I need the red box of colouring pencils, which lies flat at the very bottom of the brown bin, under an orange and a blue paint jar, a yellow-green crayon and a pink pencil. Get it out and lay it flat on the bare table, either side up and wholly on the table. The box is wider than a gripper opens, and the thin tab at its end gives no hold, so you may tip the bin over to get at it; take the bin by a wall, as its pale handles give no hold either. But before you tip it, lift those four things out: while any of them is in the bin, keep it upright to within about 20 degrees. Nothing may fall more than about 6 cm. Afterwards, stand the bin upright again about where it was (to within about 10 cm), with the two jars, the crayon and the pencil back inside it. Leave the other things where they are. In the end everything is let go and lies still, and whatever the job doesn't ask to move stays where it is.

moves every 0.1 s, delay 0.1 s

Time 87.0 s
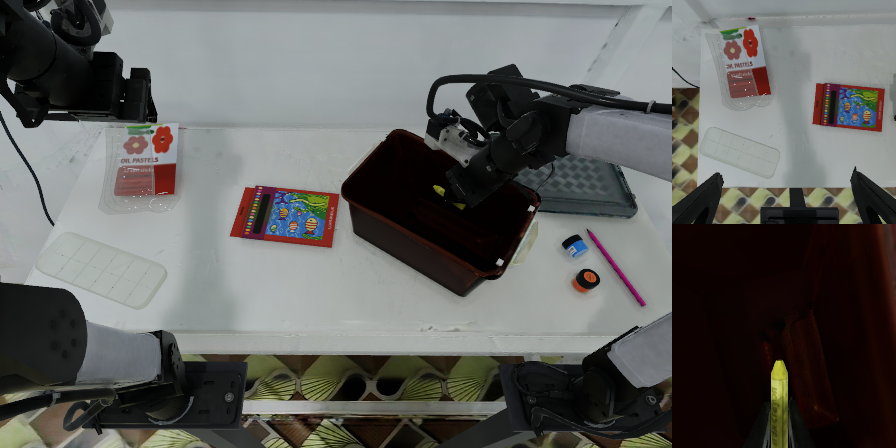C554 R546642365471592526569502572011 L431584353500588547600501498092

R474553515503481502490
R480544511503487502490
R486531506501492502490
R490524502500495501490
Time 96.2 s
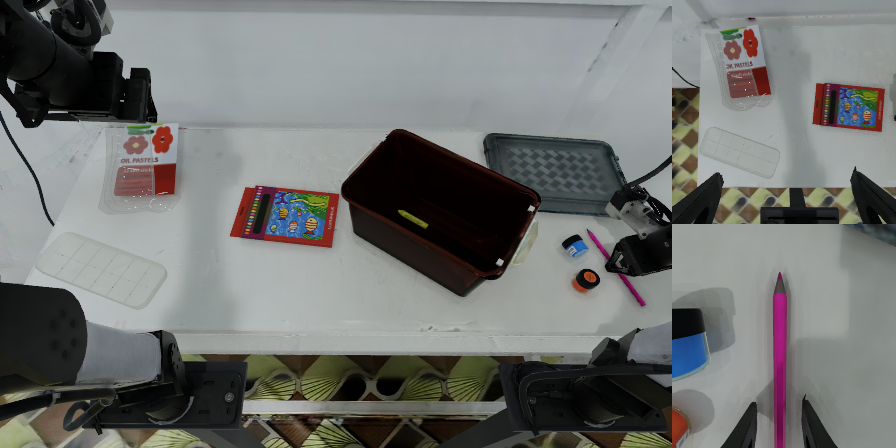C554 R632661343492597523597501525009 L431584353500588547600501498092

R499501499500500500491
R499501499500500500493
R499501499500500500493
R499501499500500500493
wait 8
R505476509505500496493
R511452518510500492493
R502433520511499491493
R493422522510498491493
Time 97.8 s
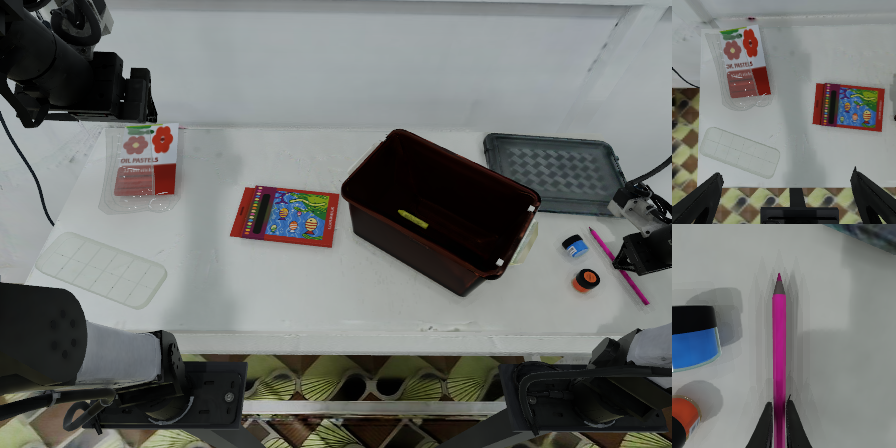C554 R631650345495596527596497527008 L431584353500588547600501498092

R476422519508495493493
R469424518507495494493
R465426517507494494493
R463428515507494493493
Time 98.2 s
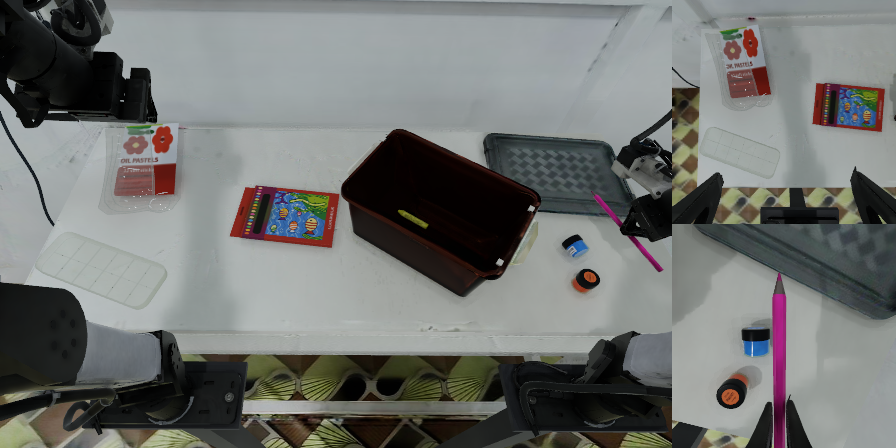C554 R620632348495596528593494536008 L431584353500588547600501498092

R455437515507493493493
R450444516507493493493
R442463522505493493493
R438478527504493494493
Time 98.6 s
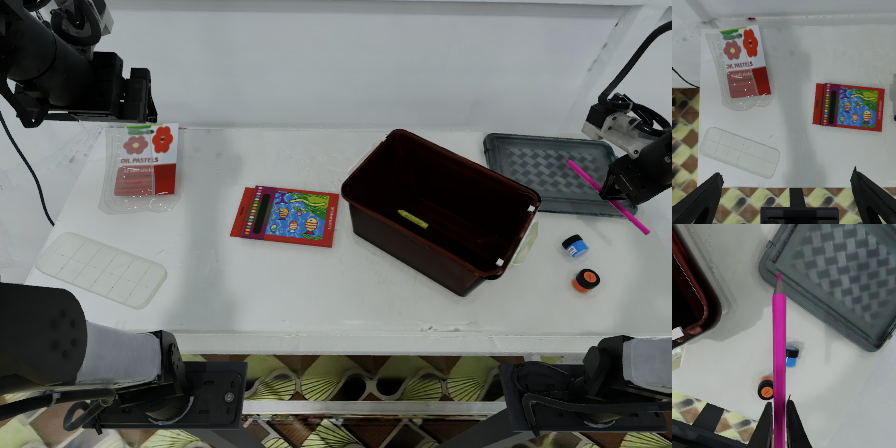C554 R598616354495595531584487553008 L431584353500588547600501498092

R434488528504493494493
R433490529506493494493
R432492527507493494493
R433496523506492493493
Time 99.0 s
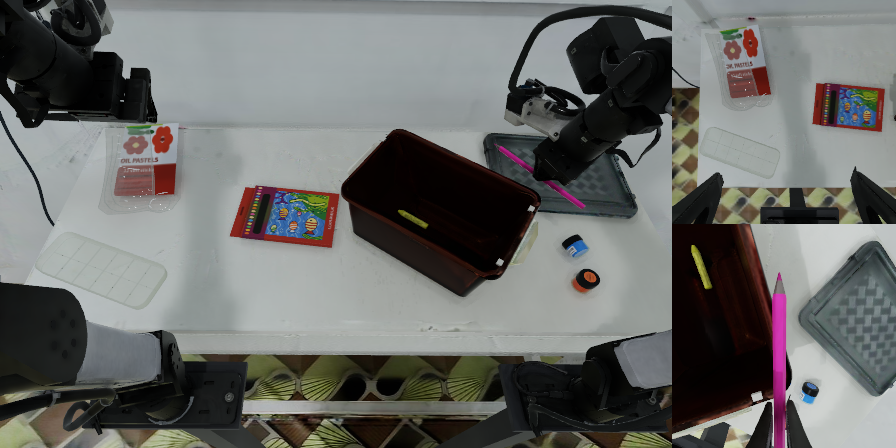C554 R575617361495595531574482565008 L431584353500588547600501498092

R440515516504492493493
R446530512503491493493
R464547509503491494493
R480563505502491493493
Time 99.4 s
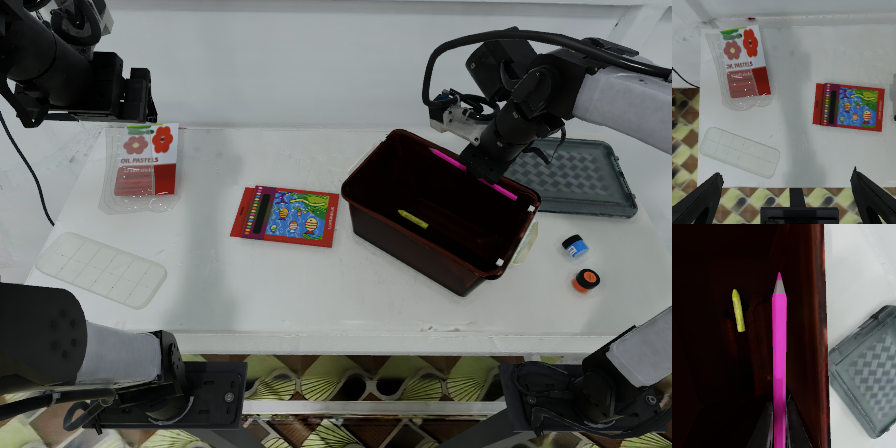C554 R554627366495594534563477574008 L431584353500588547600501498092

R494567502502492493493
R498563503503492494493
R500551501503494496493
R501541499502496496493
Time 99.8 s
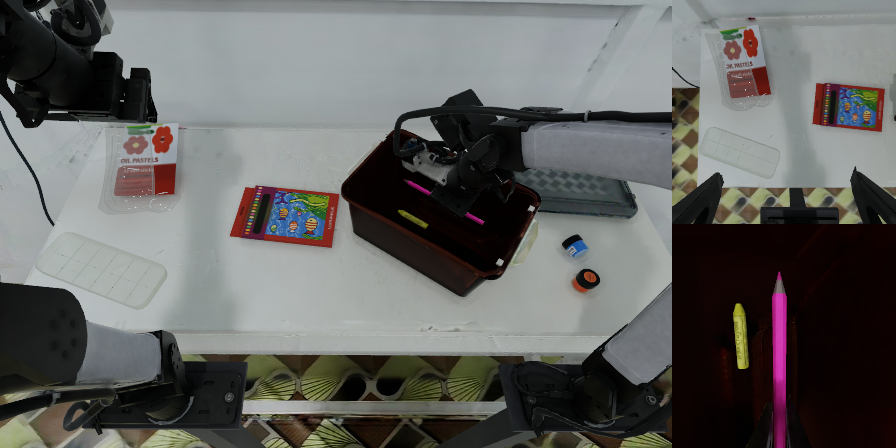C554 R552650368495593537557472577008 L431584353500588547600501498092

R502528498501497496493
R501520499501498497493
R501513500
R501509500
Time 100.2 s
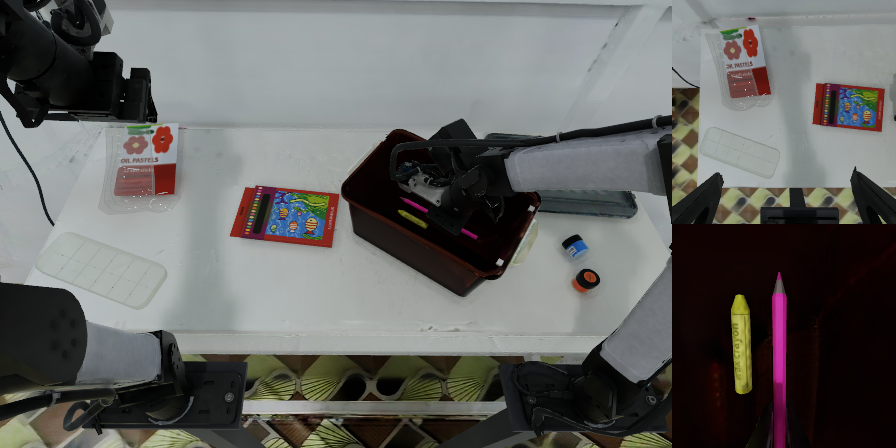C554 R552659367495593537555471578008 L431584353500588547600501498092

R500504500
hold
R500500501501500498521
R500500501501500498521
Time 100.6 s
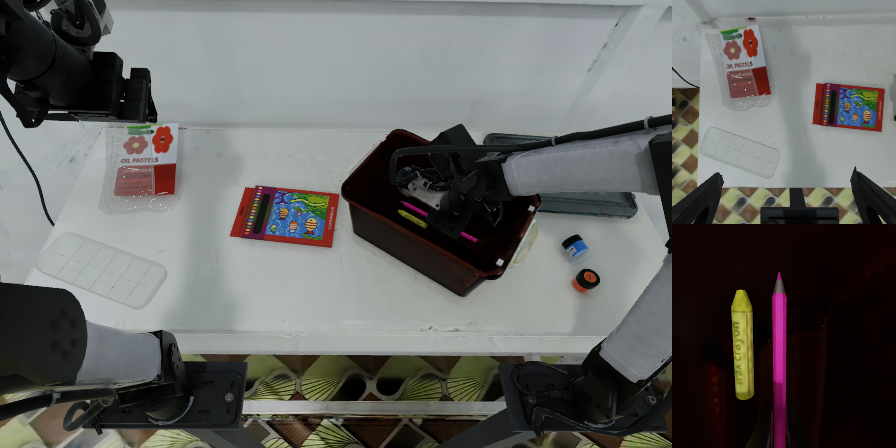C554 R552659367496593537555471578020 L431584353500588547600501498092

R500500501501500498515
hold
R500499502
R499499502
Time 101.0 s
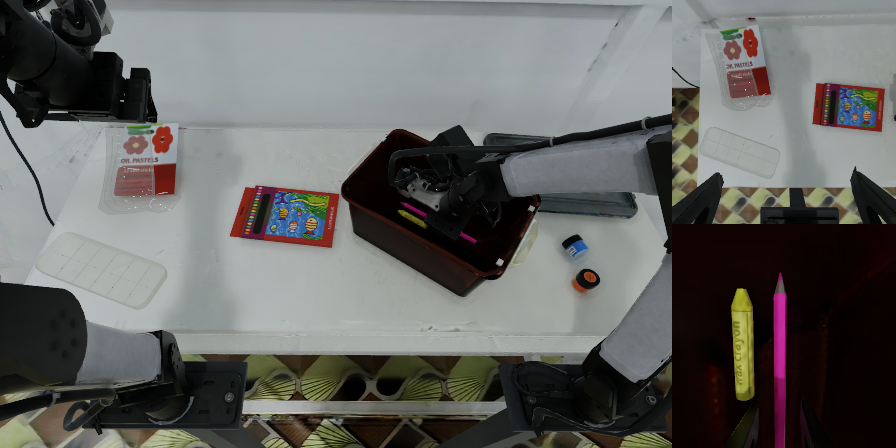C554 R553660367497593537555470578028 L431584353500588547600501498092

R499498502
R499498501
R499498502
R499498502
R499498502
R499498501
R499498502
R499498502
R499498502
R499498501
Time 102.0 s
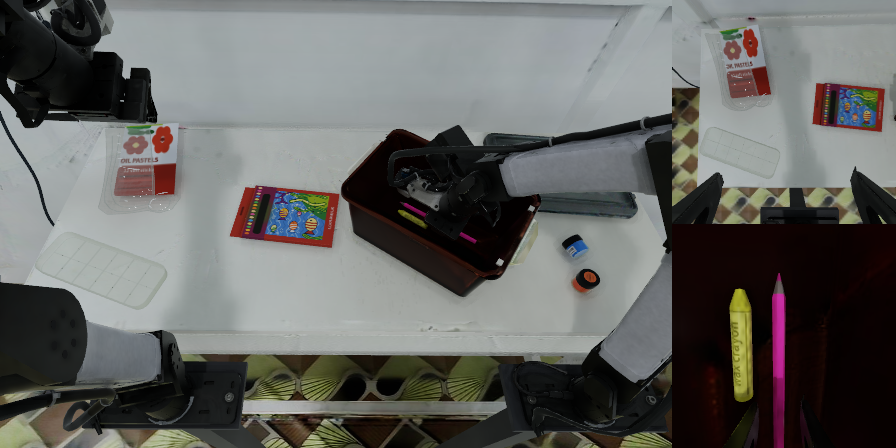C554 R552659367497593538554470578028 L431584353500588547600501498092

hold
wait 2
R495476506504499504500
R491452511508499507500
R497434507507498509500
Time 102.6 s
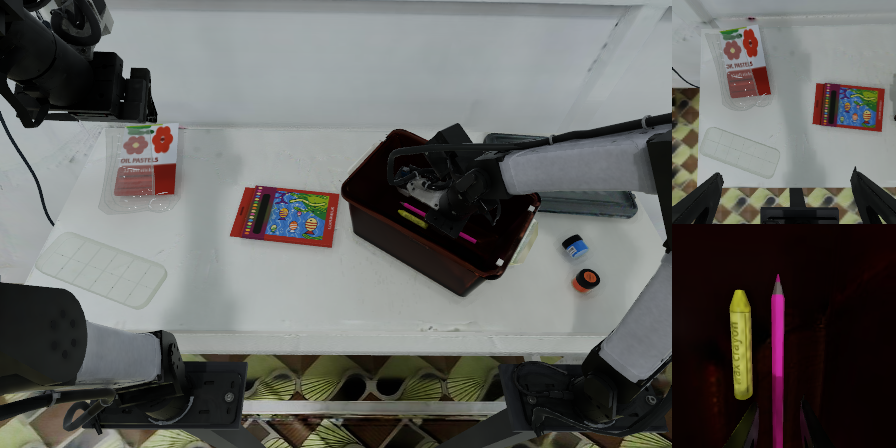C554 R552657367498593537554470578028 L431584353500588547600501498092

R505424500506497509500
R516425490502496509508
R525429486499495508508
R531433481497494508510
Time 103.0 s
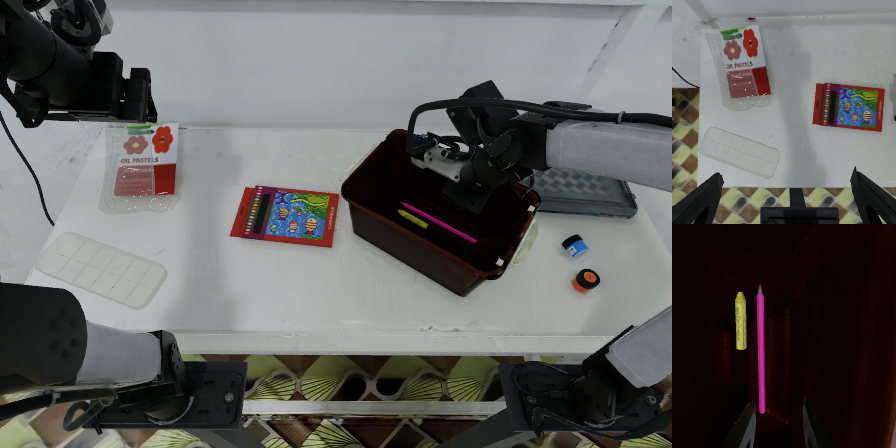C554 R559631363492593536554474580037 L431584353500588547600501498092

R533436478497493509506
R540447473497492509509
R545458470497491508507
R552482466496490507510
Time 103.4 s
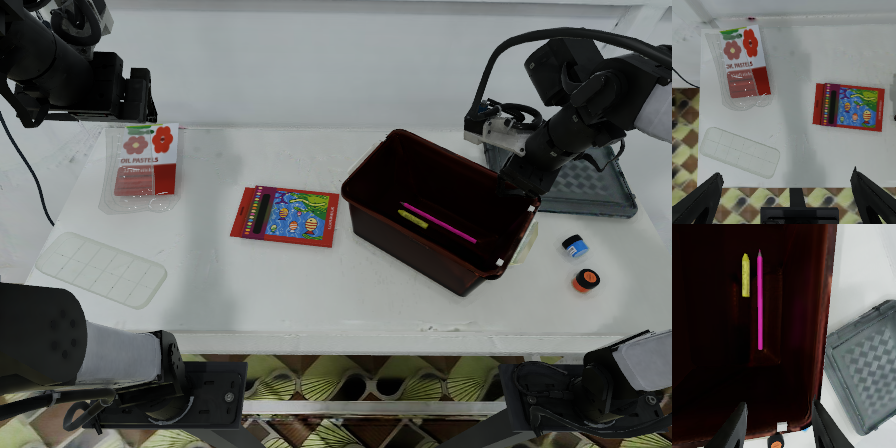C554 R574617355488595528555483582047 L431584353500588547600501498092

R555500465495490506507
R554522464494490505507
R551539463492489505500
R544552467492489505500
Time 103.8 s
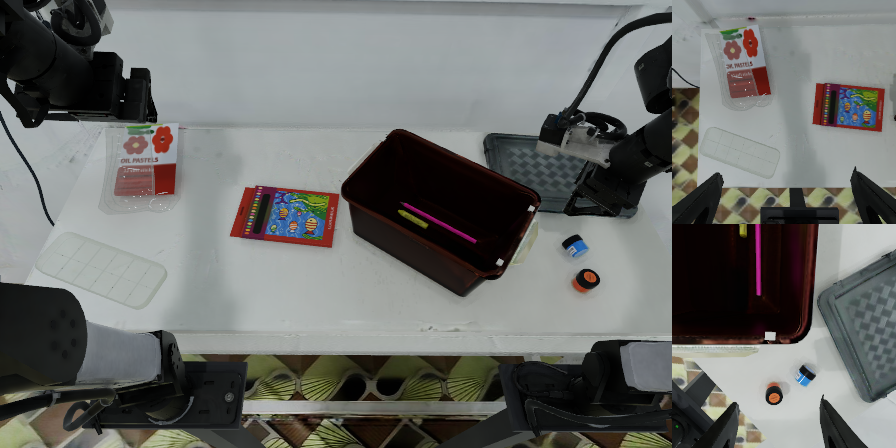C554 R596620344485597521556491583057 L431584353500588547600501498092

R539558471493490506500
R530553478496491505500
R524547482497493505500
R513534485499494505500
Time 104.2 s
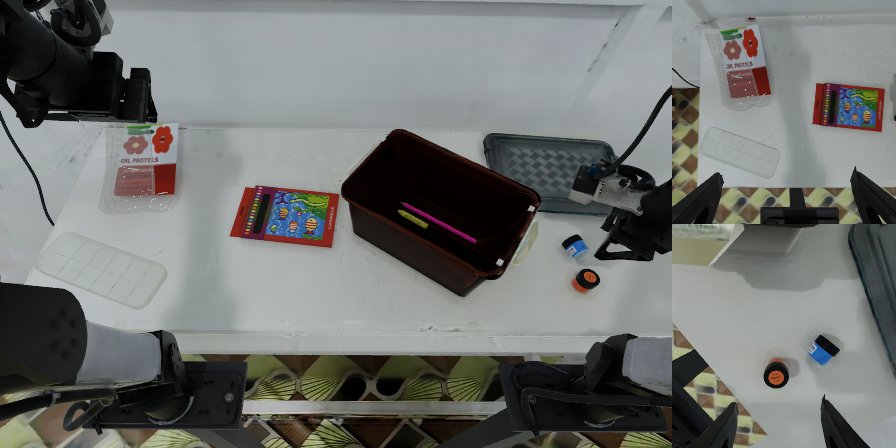C554 R611638337482597513553499585057 L431584353500588547600501498092

R506526487499496505500
R500518490499497505500
R497514492499498504500
R495510494500499504500
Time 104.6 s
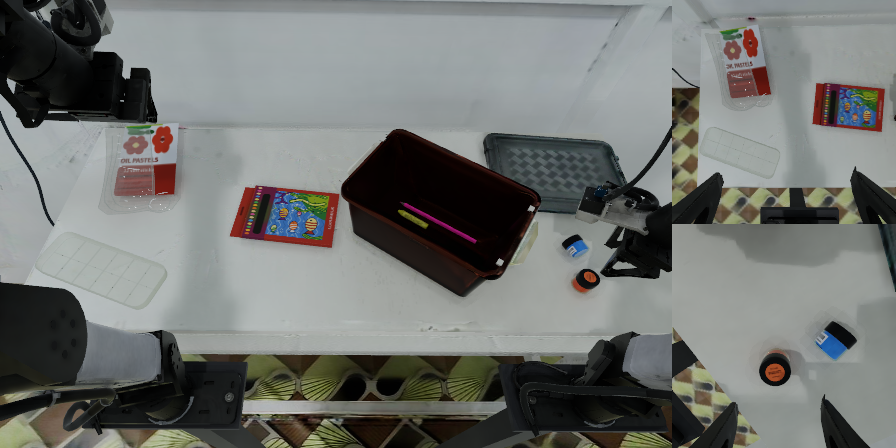C554 R613642335481597511550500586057 L431584353500588547600501498092

R495508495500500504500
R495507495500500504500
R495507495500500504500
R494507495500501504500
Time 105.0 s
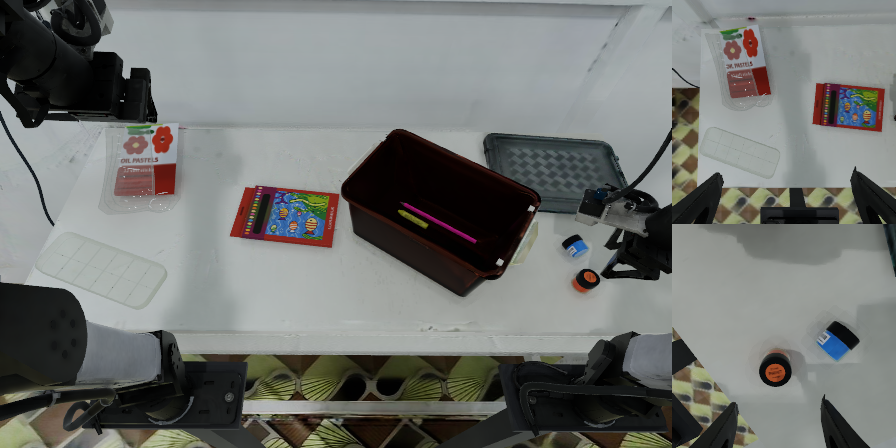C554 R613643334480597511550500587057 L431584353500588547600501498092

R495505496500501503500
R497502498
hold
hold
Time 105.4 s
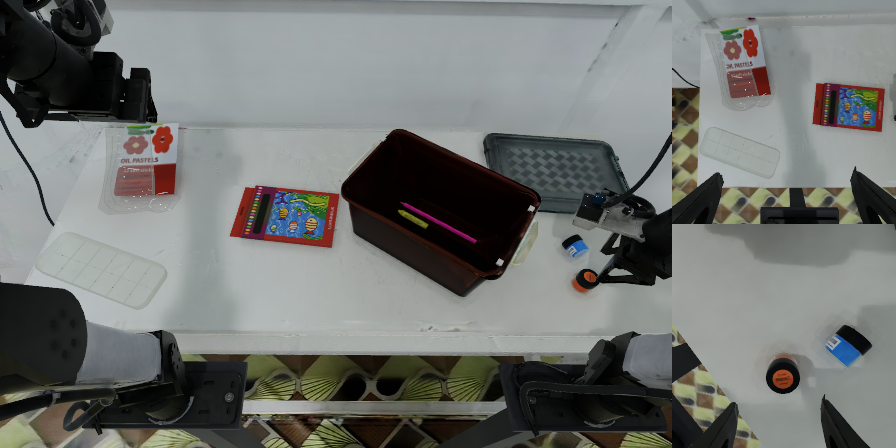C554 R612644333477597511550502586057 L431584353500588547600501498092

hold
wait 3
R500511499499500500500
R500522498
R500528498
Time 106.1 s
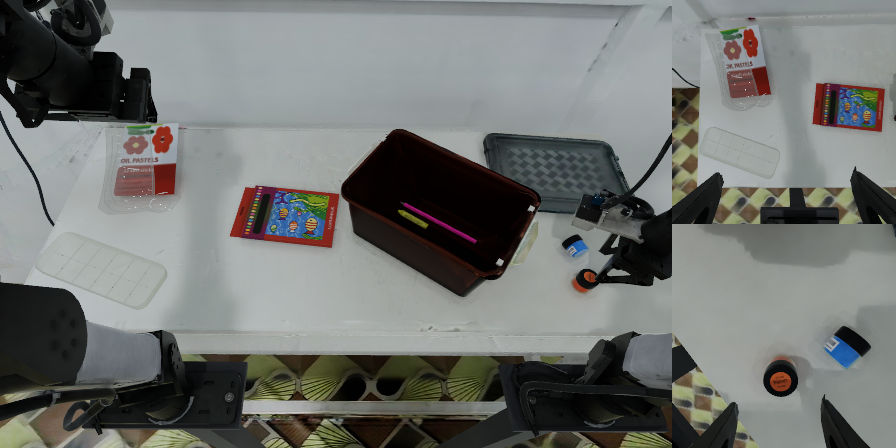C554 R612648334478597513550500586057 L431584353500588547600501498092

R500529498498500501500
R500524498
R499520497
R499515497
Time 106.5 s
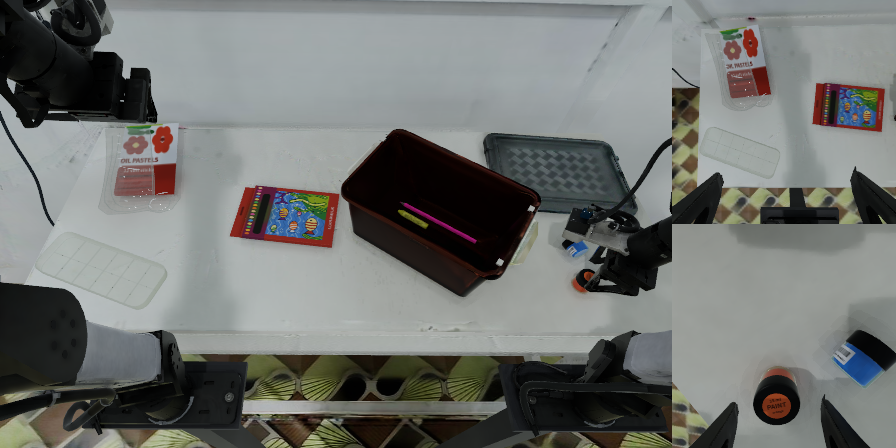C554 R613655334478597513551499586057 L431584353500588547600501498092

R499512498
R499508498
R499505498
R499504498498499501461
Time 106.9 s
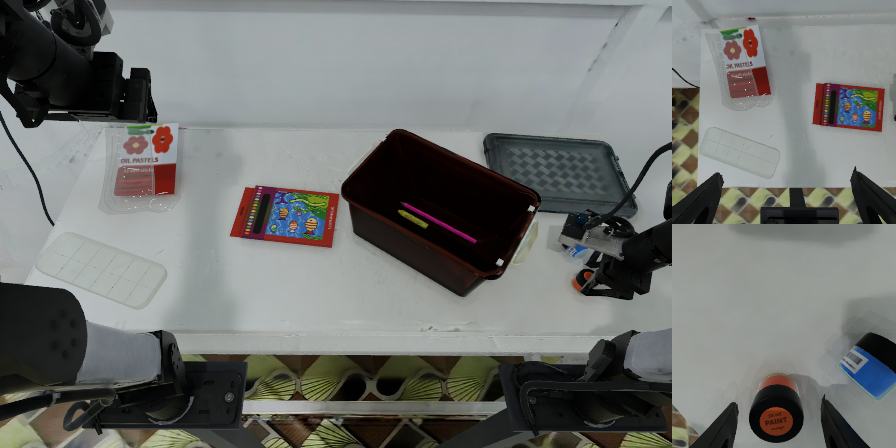C554 R613657334478597513551500586057 L431584353500588547600501498092

R499503498498499501461
R499503498498499501482
R499503498498499501484
R499503499498499501484
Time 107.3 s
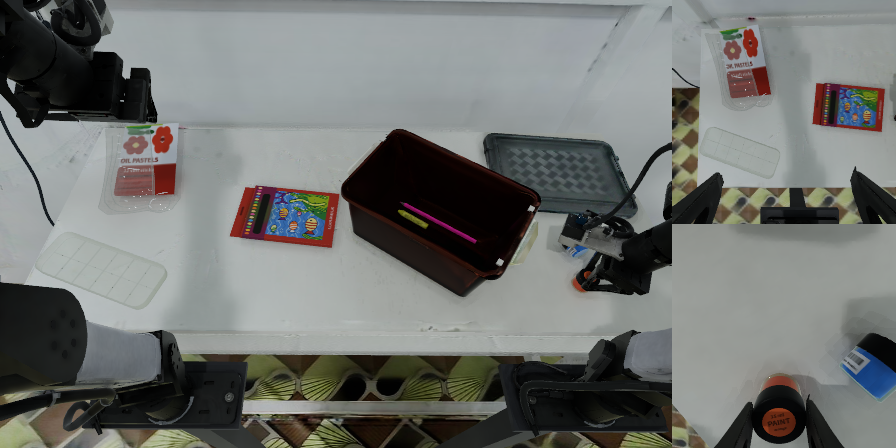C554 R613657334478597513551500586035 L431584353500588547600501498092

R499503499498499501484
R499503499
R499503499
R499503499
R499503499
R499503498
R499503498
R499503499
R499502499
R504479510504500497490
R510456521510501493490
R504435523511501493490
R497423521509502495490
R484422512504504498490
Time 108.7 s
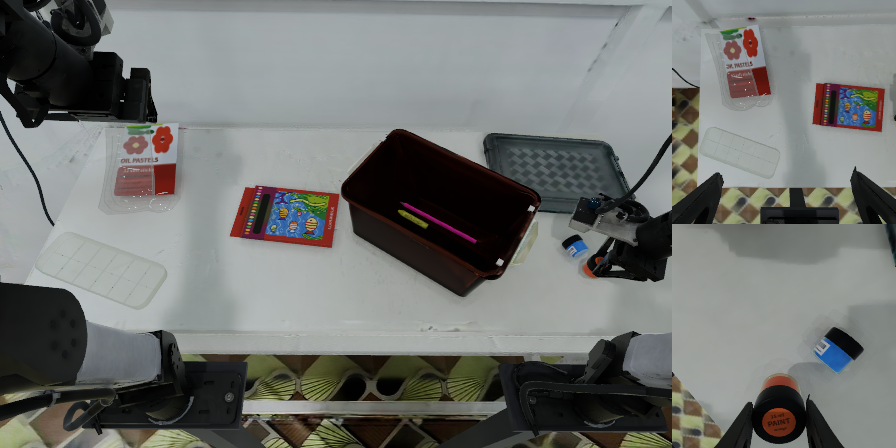C554 R612642337480596517551495586035 L431584353500588547600501498092

R477423510503506499490
R465434513500507499490
R456446517496509500490
R444463523496510500490
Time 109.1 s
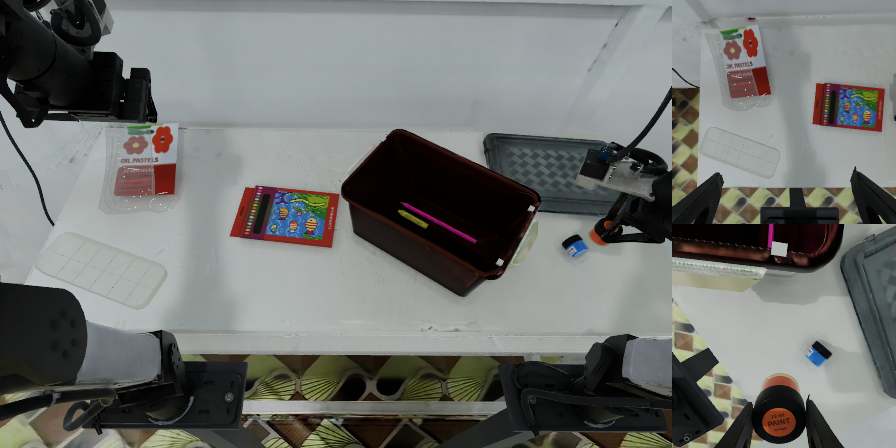C554 R600621339478597515550498587035 L431584353500588547600501498092

R437474529499511499490
R430486528499512499490
R429492529500513499490
R431505527499512499490
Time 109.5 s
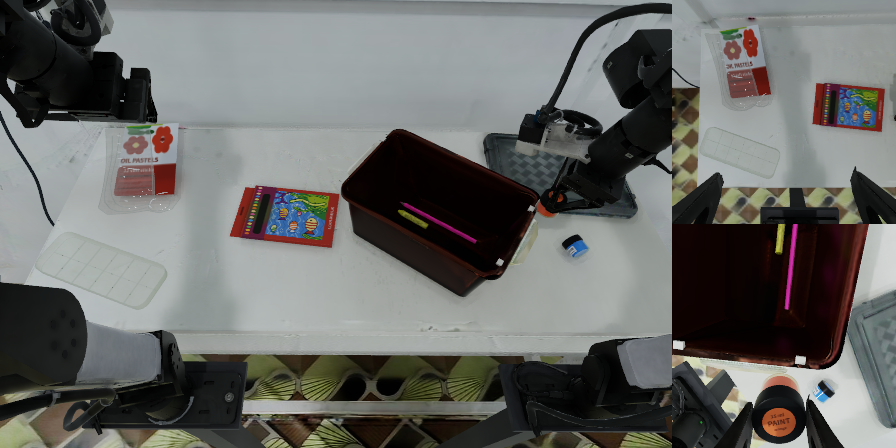C554 R576617348478597512550501587035 L431584353500588547600501498092

R433515524500511499490
R445538517499510498490
R456556511497509497490
R471568506497508497490
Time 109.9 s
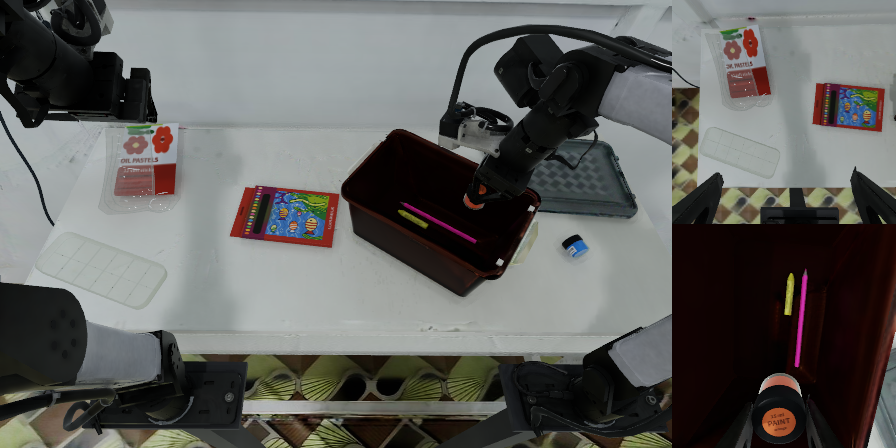C554 R554628356477596513553501585035 L431584353500588547600501498092

R478571505498506497490
R485556504500504497490
R489545501500503498490
R494532500500503498490
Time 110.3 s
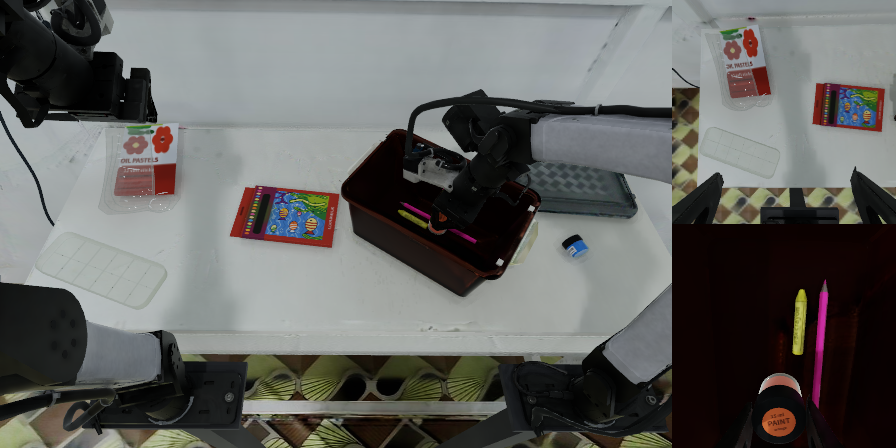C554 R548649358478597513556502583035 L431584353500588547600501498092

R497524499500502497490
R499516499500501497490
R499512499
R499507499
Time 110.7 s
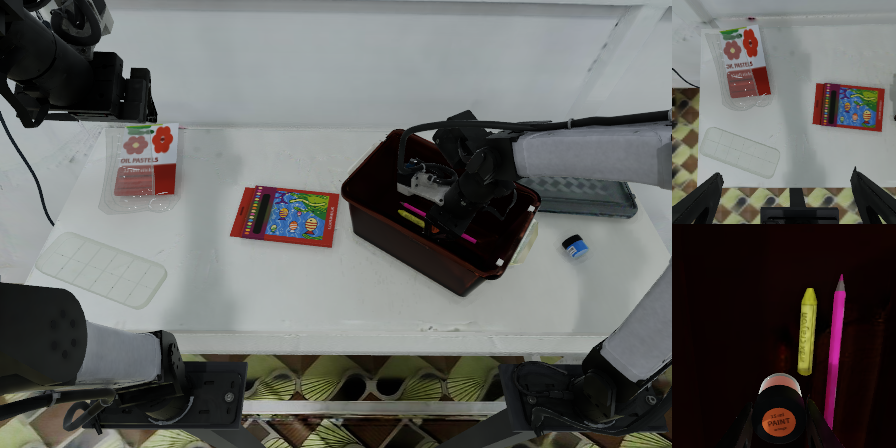C554 R547656357478597513557502582035 L431584353500588547600501498092

R499504500
R499503500501501498519
R498503500501501498519
R499503500501501498513
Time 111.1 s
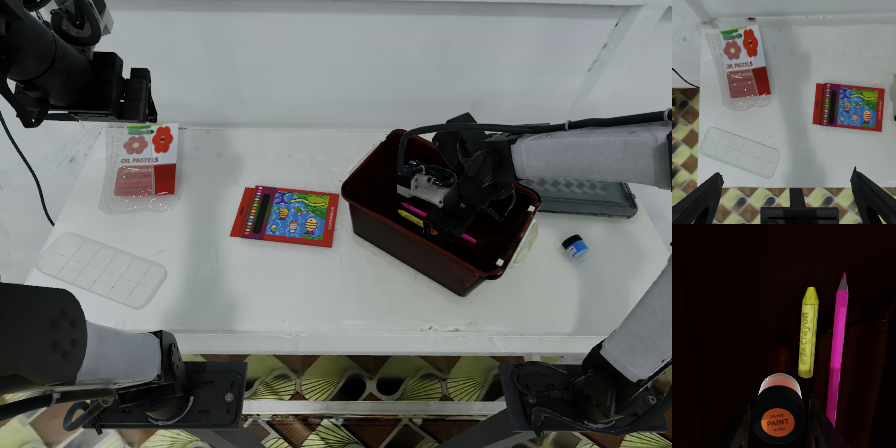C554 R547656358478597513557502582052 L431584353500588547600501498092

R499502499
R500502499
hold
hold
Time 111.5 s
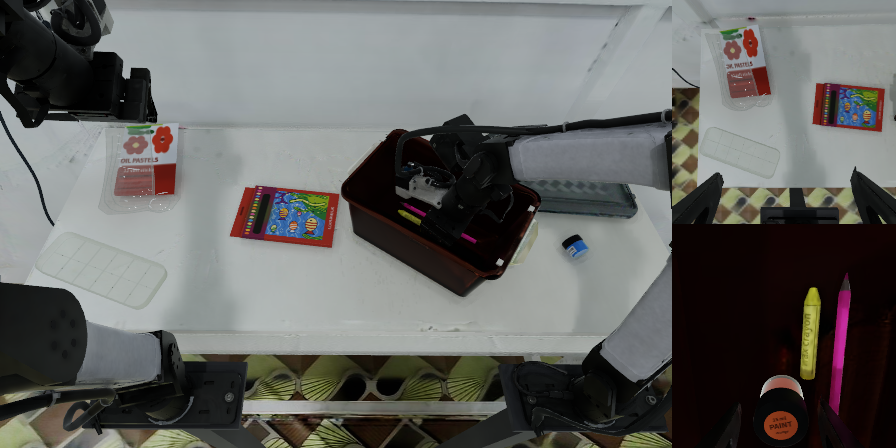C554 R547657357479597513557501582053 L431584353500588547600501498092

hold
hold
hold
R494473510505500503500
R489447519510500506500
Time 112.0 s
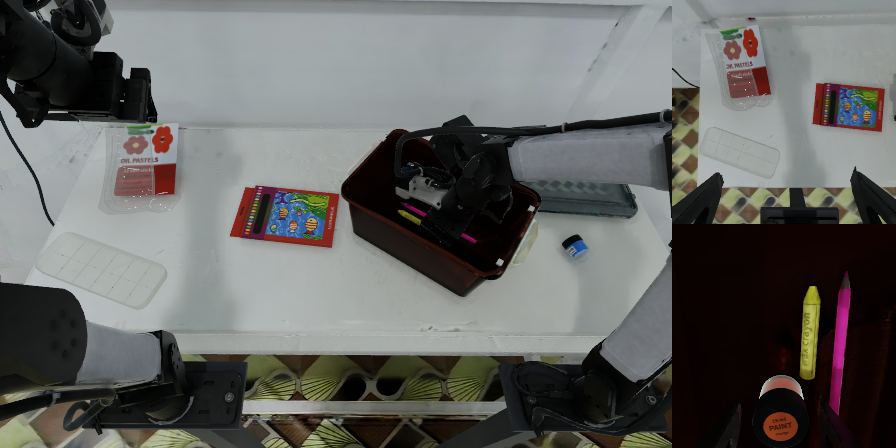C554 R547657357480597513558501582053 L431584353500588547600501498092

R489424519510503506500
R491407517510506507500
R504408505506508504500
R515416496502509503500
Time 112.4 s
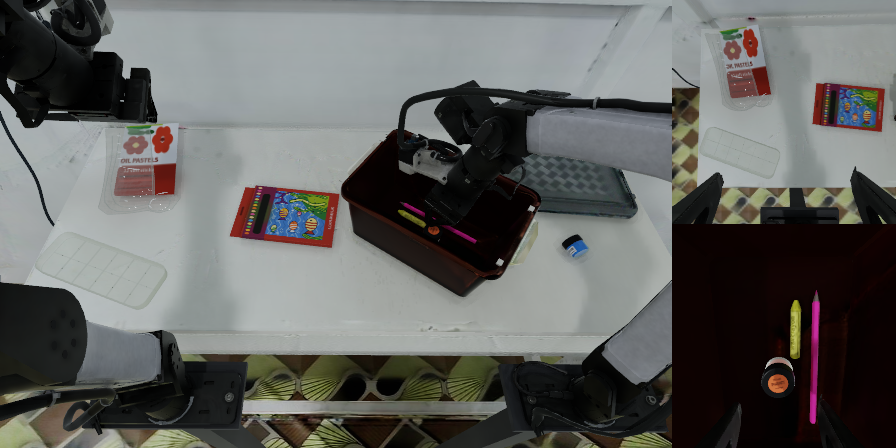C554 R547636358480597515561500579053 L431584353500588547600501498092

R537430497502511502500
R555441503504514502500
R573462503503516501500
R578479500502515499500
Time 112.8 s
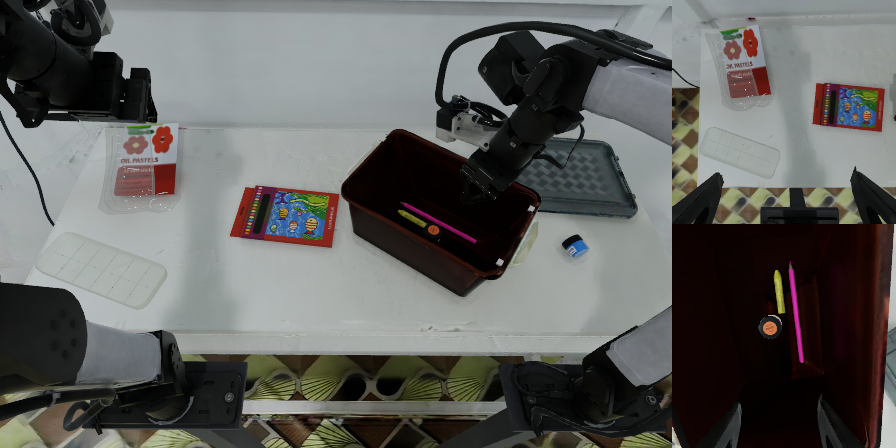C554 R563621356485598514573502568053 L431584353500588547600501498092

R580489496501513498500
R581496491499511497500
R579505488496511498500
R577513486493511498505
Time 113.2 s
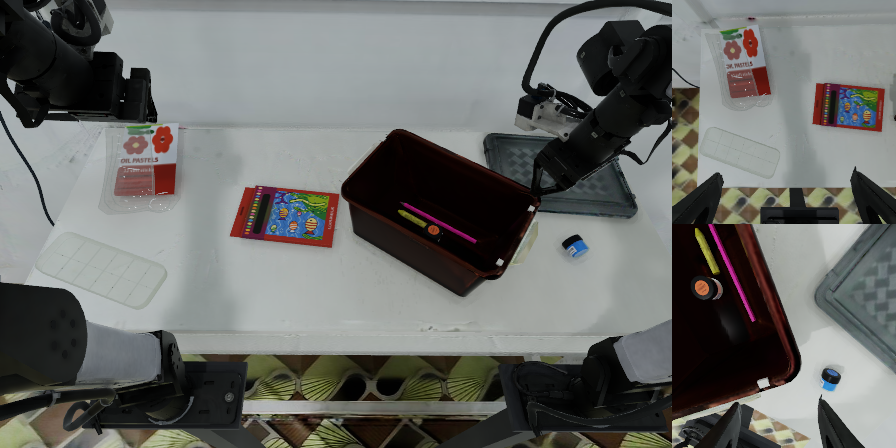C554 R592620355491599513586501551053 L431584353500588547600501498092

R566528486494510499505
R557541489496510499500
R537549496499507499500
R522547501501506499500
